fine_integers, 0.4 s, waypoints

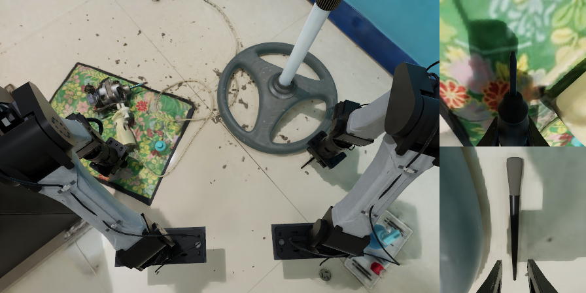R 239 -272 29, -2 0 -100, -81 -59 2, 29. L 243 353 26, 4 -4 -100, 83 -55 5, 28. Camera 52 53 846, 27 -2 -96, -4 -100 1
23881,-27235,2941,27917,-14219,-286,2915,24331,35265,2581,27245,14570,235,2763

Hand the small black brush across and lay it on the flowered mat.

23886,-27342,1683,27886,-14301,-229,3042,22842,35791,1882,27510,15038,-444,2086
